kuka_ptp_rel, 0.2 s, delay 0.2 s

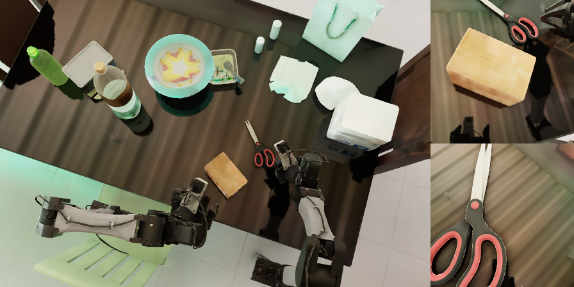R joints 9 98 48 0 -24 -30, 389 -177 58, 51 49 -71, 72 -69 4, 22. L joints -80 73 64 -50 -35 -63, 156 29 217, 65 -29 -70, -20 -96 21, 91. Camera 100 -29 1249, 22 7 -97, 31 -95 0

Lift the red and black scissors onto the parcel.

R: PTP_REL {A1 0.87, A2 2.48, A3 2.07, A4 -0.26, A5 0.41, A6 0.25}
R: GRIP(20.0)
L: PTP_REL {A1 0.14, A2 -0.10, A3 -0.09, A4 0.23, A5 -0.33, A6 0.25}
L: GRIP(92.0)
